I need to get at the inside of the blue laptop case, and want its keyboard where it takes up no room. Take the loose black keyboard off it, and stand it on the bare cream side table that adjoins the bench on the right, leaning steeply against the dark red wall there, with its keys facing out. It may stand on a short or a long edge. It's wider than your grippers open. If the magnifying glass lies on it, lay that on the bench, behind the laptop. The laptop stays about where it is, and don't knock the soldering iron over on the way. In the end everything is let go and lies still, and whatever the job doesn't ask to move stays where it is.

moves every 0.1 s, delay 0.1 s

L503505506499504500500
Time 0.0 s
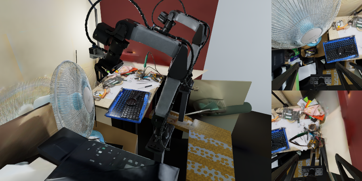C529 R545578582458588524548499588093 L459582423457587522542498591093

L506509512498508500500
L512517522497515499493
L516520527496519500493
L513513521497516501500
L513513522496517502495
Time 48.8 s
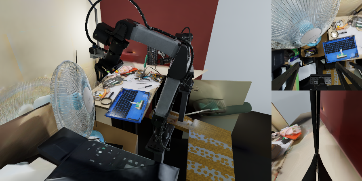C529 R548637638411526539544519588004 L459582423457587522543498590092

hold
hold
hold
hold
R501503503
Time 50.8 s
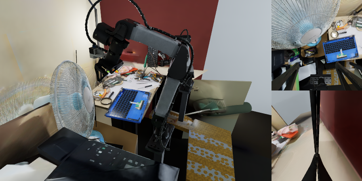C529 R550644643411525537543523587004 L459582423457587522543498590092

R499508499
R500510499
R500512498
R500514498
R501516498
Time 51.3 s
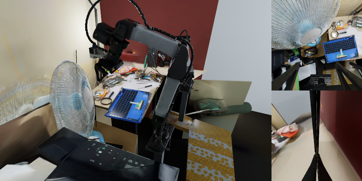C529 R550644643410523537541520589004 L459582423457587522543498590092

R501518497498501498496
R501520497497501497496
R500500500500500500496
R500500500500500500496
hold
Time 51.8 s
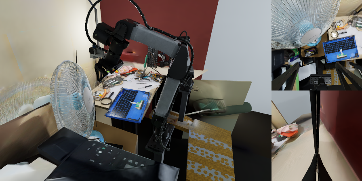C529 R549645644409521537540517590004 L459582423457587522543498590092

hold
R500501499500500500538
R500501499500500500538
R500502499499500500526
R501503499
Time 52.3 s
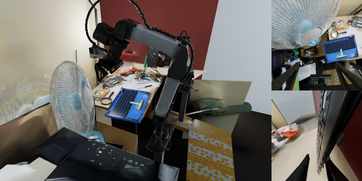C529 R549644644409520536540516590040 L459582423457587522543498590092

R501504499
R501504499
R503504498
R506503497
R512503494497501498500
R517503491497500498500
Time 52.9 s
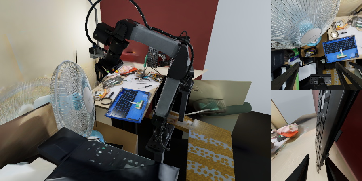C529 R550644644409520537540516590041 L459582423457587522543498590092

R521501487498500498500
R523496485499499498500
R520489483501499498500
R517486480501500497500
R510480473501502497500
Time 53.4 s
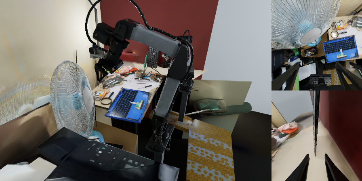C529 R559645641411523539543519588041 L459582423457587522543498590092

R506475468500505497500
R502471466501507497500
R502470469501510497500
R502478477500510497500
R500485484499509497500
